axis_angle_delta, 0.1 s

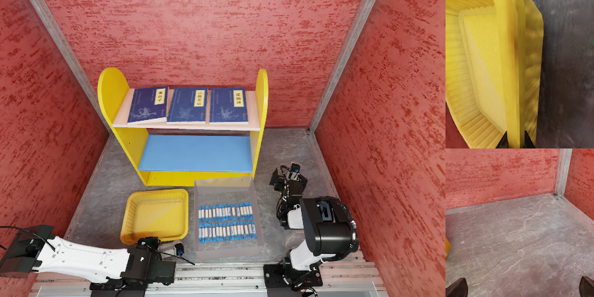R 372 -344 115, 95 -21 -23, -23 -97 -5, 93. L 114 192 71, 70 8 -71, -71 -4 -71, 11. Camera -118 -62 887, 63 0 -77, -1 -100 -1

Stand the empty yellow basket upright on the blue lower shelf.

right position: 0.0 0.0 0.0; rotation: 0.83 -0.38 -0.42 0.1
left position: -0.2 0.0 0.3; rotation: -0.94 0.21 0.27 1.0; gripper: 0.1
